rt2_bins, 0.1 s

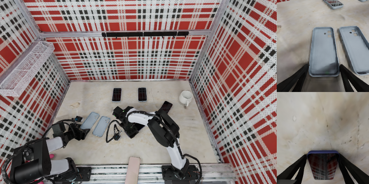R 243 -11 13, 1 0 -100, 77 64 1, 77. L 275 311 17, 68 -34 -65, -44 -90 1, 81. Camera -119 -69 881, 64 -1 -77, -1 -100 0

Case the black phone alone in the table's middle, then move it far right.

0 127 127 131 128 129 128 97 128 129 130 128 128 128 70
